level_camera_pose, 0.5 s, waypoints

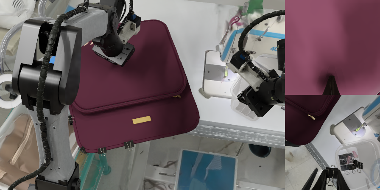R 254 695 485, -31 83 46, 73 -9 67, 18. L -63 747 646, 18 94 28, 82 1 -57, 0. Camera 821, 0 82 58, 100 0 0
R563674371469583546573491567018 L484687412518594528582501443000

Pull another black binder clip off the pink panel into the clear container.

R578678380466583545580501559013 L484689412518594527582500443000
